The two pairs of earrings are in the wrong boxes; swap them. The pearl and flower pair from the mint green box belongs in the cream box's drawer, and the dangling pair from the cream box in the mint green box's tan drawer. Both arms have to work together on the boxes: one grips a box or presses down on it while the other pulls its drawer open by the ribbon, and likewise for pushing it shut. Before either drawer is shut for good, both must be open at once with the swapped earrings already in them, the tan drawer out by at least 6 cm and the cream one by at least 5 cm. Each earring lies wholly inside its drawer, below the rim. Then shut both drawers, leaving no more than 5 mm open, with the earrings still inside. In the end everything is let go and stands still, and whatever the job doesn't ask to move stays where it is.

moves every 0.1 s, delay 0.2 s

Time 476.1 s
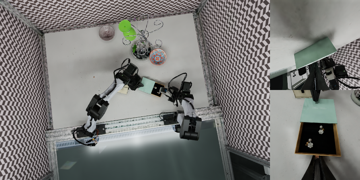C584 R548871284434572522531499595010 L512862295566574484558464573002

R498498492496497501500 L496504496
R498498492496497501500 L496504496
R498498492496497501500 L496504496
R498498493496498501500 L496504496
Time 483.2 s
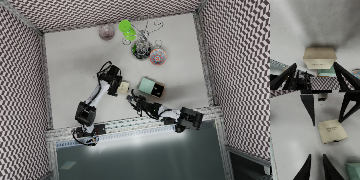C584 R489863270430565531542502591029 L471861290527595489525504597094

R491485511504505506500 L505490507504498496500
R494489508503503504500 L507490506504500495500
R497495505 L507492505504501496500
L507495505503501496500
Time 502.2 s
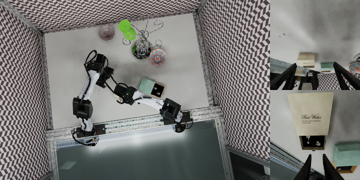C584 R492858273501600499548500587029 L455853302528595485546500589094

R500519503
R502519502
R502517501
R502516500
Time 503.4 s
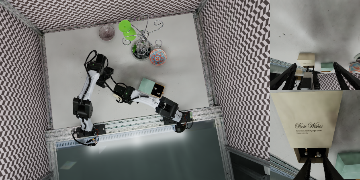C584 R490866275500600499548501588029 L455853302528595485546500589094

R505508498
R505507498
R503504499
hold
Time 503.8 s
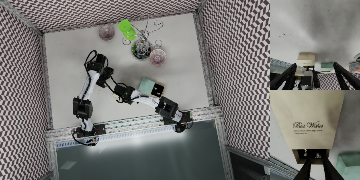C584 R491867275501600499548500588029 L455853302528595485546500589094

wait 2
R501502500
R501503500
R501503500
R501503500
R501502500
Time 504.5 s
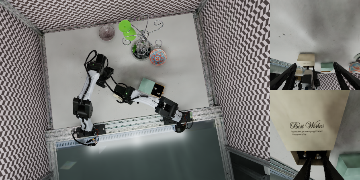C584 R491868275501600499548501588029 L455853302528595486546500589094

R501502500
R501502500500500500495
R501502500500500500495
R501502500500500500492
R501502500500500500492
R501502499500500500492
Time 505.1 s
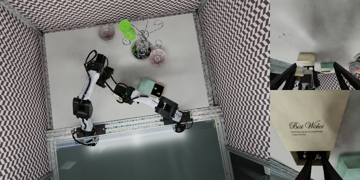C584 R491868275501600499548501587024 L455853302528595486546500589094

R502502499500500499492
R502502499500500499492
R502502499500500499493
R501502499500500499495
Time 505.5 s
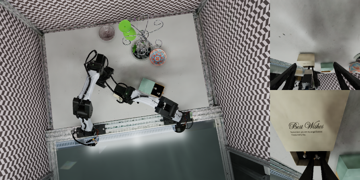C584 R491868275501600499549501587016 L455853302528595486546500589094

R501502499500500500495
R501502499500500500506
R501502499
R501500499
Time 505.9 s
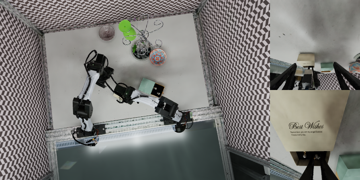C584 R491868275501600499549501587015 L455853302528595486546500589094

R500498500
R499491500
R497484501
R496475501
R496467502
R497466502
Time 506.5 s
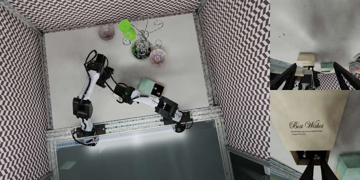C584 R491868275501600499549501587015 L455853302528595486546500589094

R499467501
R511469502500499500500
R520469505
R532470508501498502500
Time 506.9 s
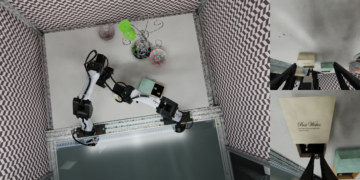C584 R490862275502600498549501587015 L455853302528595486546500589094

R540472509502497503500
R545477508501495502500
R529482505501495502500
R527486505501495502500
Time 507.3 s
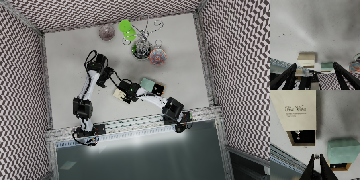C584 R501857278503600497549501587015 L455853302528595486546500589094

R530488506502495503500
R539489508502495503500
R529486509503496504500
R526488510503495504500
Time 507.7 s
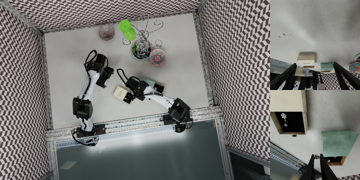C584 R512856280504600496547501588015 L455853302528595486546500589094

R529493510503494504500
R537497509502493503500
R528494508503495503500
R522494508503494504500
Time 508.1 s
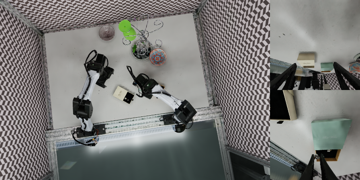C584 R524856283504600496545502589015 L455853302528595486546500589094

R519496508503494504500
R521497508503494503500
R519496508503495503500
R512495506504495503500
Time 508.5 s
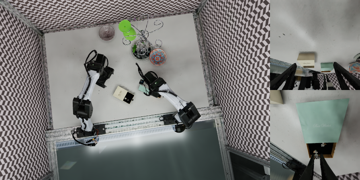C584 R532857285503600496543503590015 L455853302528595486546500589094

R508494505503495503500
R507494504503496503500
R506494505503497503500
R506494504503498502500
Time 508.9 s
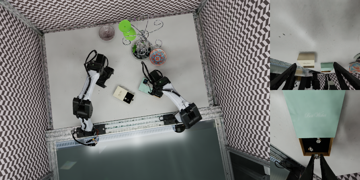C584 R539859287503600496541503591015 L455853302528595486546500589094

R505494504503498502500
R505494504503498503500
R505493503503498502500
R502492502503498502500
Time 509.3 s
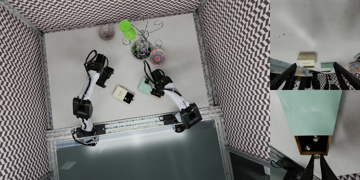C584 R542860288503600495540503592015 L455853302528595486546500589094

R498491502504498502500
R498492502503499502500
R498491501503499502500
R498491501503499502500
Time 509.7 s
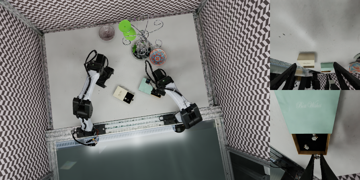C584 R543860288502600496539503592015 L455853302528595486546500589094

R498492501503499502500
R499495501
R500498500
hold
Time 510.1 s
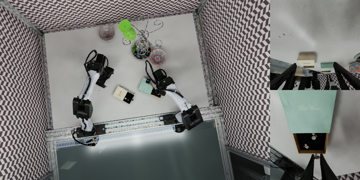C584 R543858289501600499539501592015 L455853302528595486546500589094

hold
R500502499
R500504499
R500509498
R501514497
R500516497
R499515500
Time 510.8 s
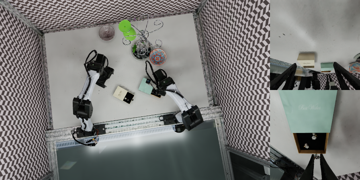C584 R543859288501600498538501592015 L455853302528595486546500589094

R497514503
R497514503
R497514503
R498514502
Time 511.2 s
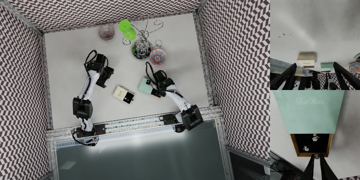C584 R544863288501600499538501592015 L455853302528595486546500589094

R498512501
R499511501
R499509500
R499508500
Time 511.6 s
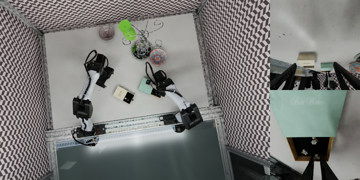C584 R543865288500600499538500592015 L455853302528595486546500589094

R499507499
R500507499
R500506499498501499514
R500506498498501499507
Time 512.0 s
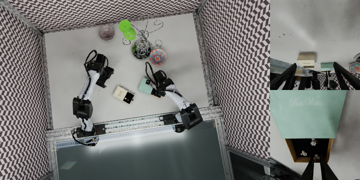C584 R543865289500600500538500592015 L455853302528595486546500589094

R500505498
R499503499
hold
hold
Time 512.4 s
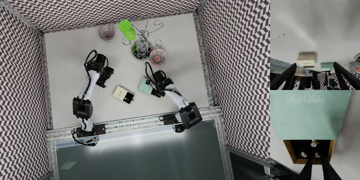C584 R543867288501600499539501592023 L455853302528595486546500589094

hold
R499499500
R499497501
R499492502
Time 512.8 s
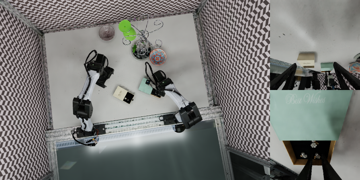C584 R543867288501600498539501592023 L455853302528595486546500589094

R498487503
R498482504
R497478504
R497479499
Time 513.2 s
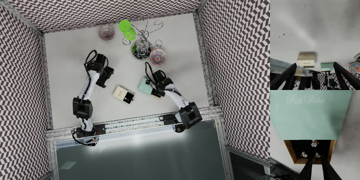C584 R543866288501600498539501592023 L455853302528595486546500589094

R497481494
R497483489
R496484488
R496486489
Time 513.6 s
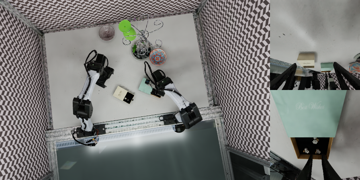C584 R542863287502600497539502592023 L455853302528595486546500589094

R497489490
R499491491
R500493490
R501494489
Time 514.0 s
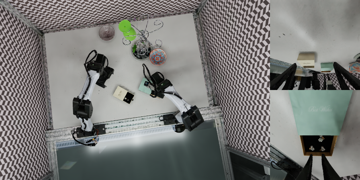C584 R540860284501600498538501592023 L455853302528595486546500589094

R501495489
R501495492
R501495495
R502495497
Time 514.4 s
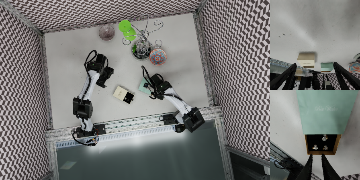C584 R540859282501600498538501592023 L455853302528595486546500589094

R502496497
R502496498
R502496498
R502496498
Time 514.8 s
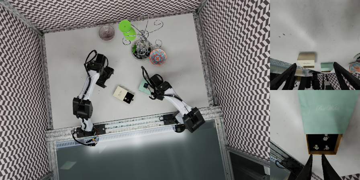C584 R540859281501600498539502592023 L455853302528595486546500589094

R501498499
R501499499
hold
hold
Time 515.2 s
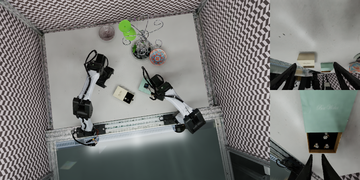C584 R540858281501600498539501592023 L455853302528595486546500589094

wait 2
R500504500500500500506
R501507499500500500506
R501513499
R500515500
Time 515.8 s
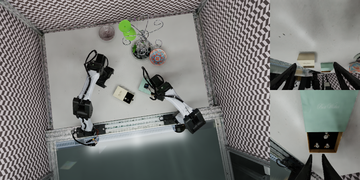C584 R540858280501600498539502592026 L455853302528595486546500589094

R498514502
R496513504
R495511505
R496512505
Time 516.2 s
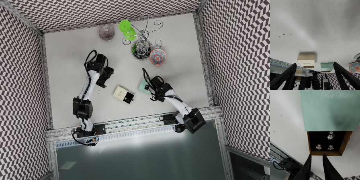C584 R542862279502600497539502592028 L455853302528595486546500589094

R496509504
R497509504
R496510504
R497510503
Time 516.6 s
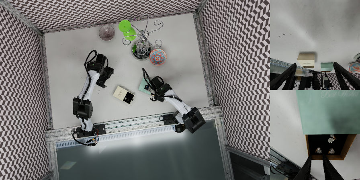C584 R541865279501600498539502592028 L455853302528595486546500589094

R498509503
R497506503
R498505502
R498504502
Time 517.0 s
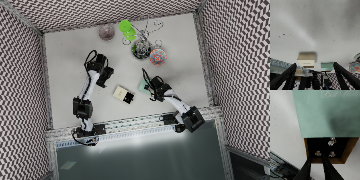C584 R541867280501600498539501592028 L455853302528595486546500589094

R499504501
R498504501
R499503501
R499502501
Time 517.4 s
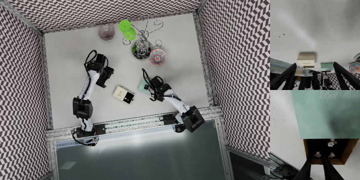C584 R541867280501600498539501592028 L455853302528595486546500589094

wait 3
R500502500
hold
hold
R500501500500500500495
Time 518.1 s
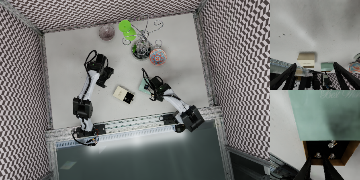C584 R541868280501600498539501592028 L455853302528595486546500589094

R500501500500500500495
R500501500500500500492
R500501500500500500492
R500501499500500500492
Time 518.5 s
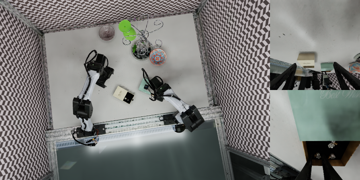C584 R540868280501600498539501592023 L455853302528595486546500589094

R500501499500500500492
R500501499500500500493
R501501499500500500493
R501501499500500500495
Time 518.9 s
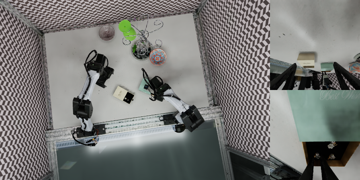C584 R540868280501600498539501592016 L455853302528595486546500589094

R500499500500500500506
R500497500
R499491501
R498485502
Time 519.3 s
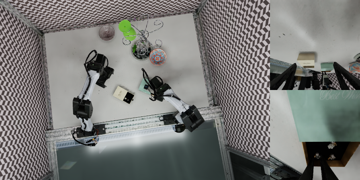C584 R540868280501600499539501592016 L455853302528595486546500589094

R497476503
R497469503
R498467503
R499468501
R493471498
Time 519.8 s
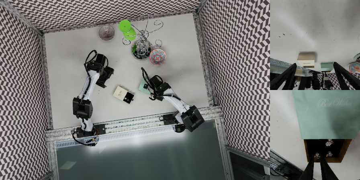C584 R540865281501600498539501592016 L455853302528595486546500589094

R486472497
R472475496501502500500
R464479495500505500500
R465484495500506500500
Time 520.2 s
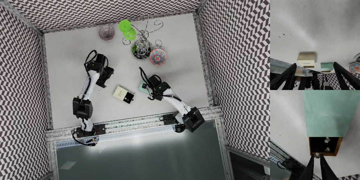C584 R537859281501600498538501593016 L455853302528595486546500589094

R464487496500507500500
R462487497500508500500
R457488497501508500500
R456491497501508500500
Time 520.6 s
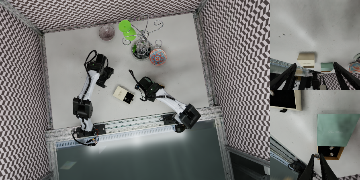C584 R524856279501600498538501592016 L455853302528595486546500589094

R457493497501508500500
R459495498501508500500
R472493500501507501500
R476494500501506501500
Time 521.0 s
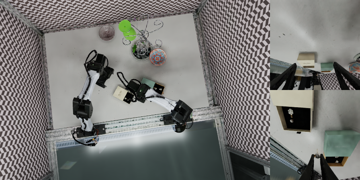C584 R509856277502600498541501591016 L455853302528595486546500589094

R478494501501505501500
R474495501501504501500
R477496500501503501500
R481495500501503501500
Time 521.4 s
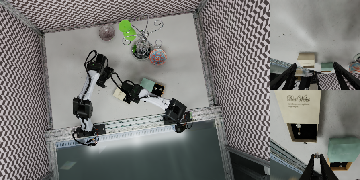C584 R502857276502600498545501589016 L455853302528595486546500589094

R485493502502503501500
R487492502502503501500
R488493503502503501500
R489493503
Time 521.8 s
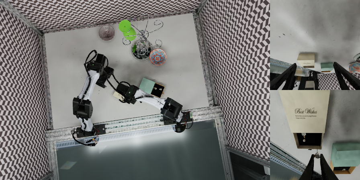C584 R495859275502600497546501589016 L455853302528595486546500589094

R488494503
R488494503
R491492503
R494491503
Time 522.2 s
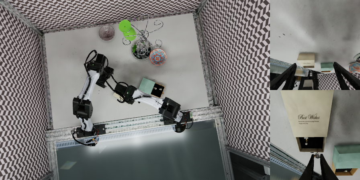C584 R493860275502600497548501588016 L455853302528595486546500589094

R496491504
R496491504
R496491504
R497492503
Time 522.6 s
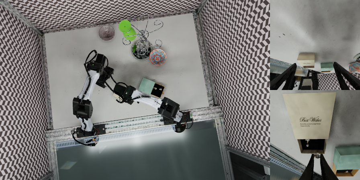C584 R492860274502600497548501588016 L455853302528595486546500589094

R500496502
R502498500
R502499500
hold
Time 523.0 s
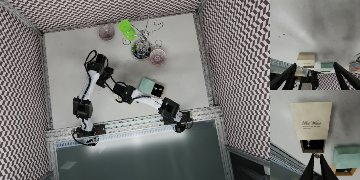C584 R490858275500600498549502587016 L455853302528595486546500589094

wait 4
R500502500
R501504500
R503509499
R504515498
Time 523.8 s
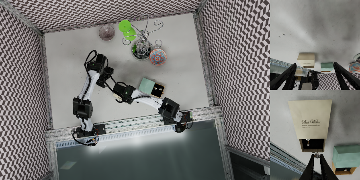C584 R491858275501600498549501587016 L455853302528595486546500589094

R505518497
R504517497
R501515499
R500515499
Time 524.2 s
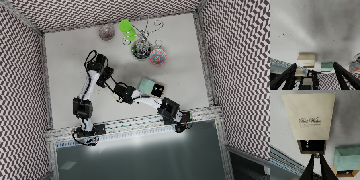C584 R491861274502600498548501587016 L455853302528595486546500589094

R501515500
R501515500
R502515499
R503514499
